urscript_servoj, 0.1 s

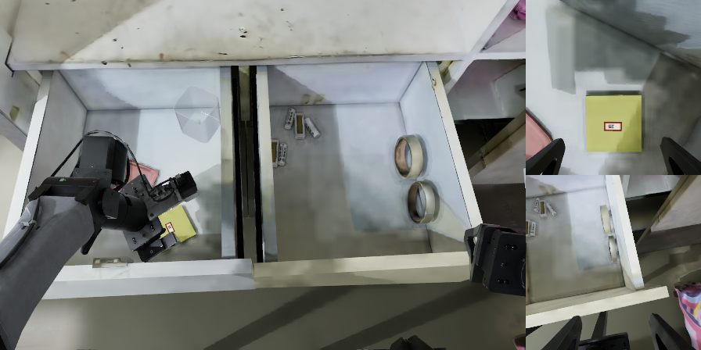R joints -41 50 74 -82 -16 -28, 165 -307 278, 56 -12 -82, -15 -99 4, 65. L joints -3 83 48 -42 19 57, 268 169 61, 18 -32 -93, -88 -47 -1, 92. Camera 53 1 728, 42 -3 -91, -2 -100 2
servoj([-0.7232, 0.8654, 1.2883, -1.4343, -0.2806, -0.4952]) # right
rq_move(74) # right
servoj([-0.0459, 1.4466, 0.8298, -0.7312, 0.3304, 0.9974]) # left
rq_move(0) # left

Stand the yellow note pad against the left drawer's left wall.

servoj([-0.7567, 0.8372, 1.3002, -1.4385, -0.4007, -0.5570]) # right
rq_move(72) # right
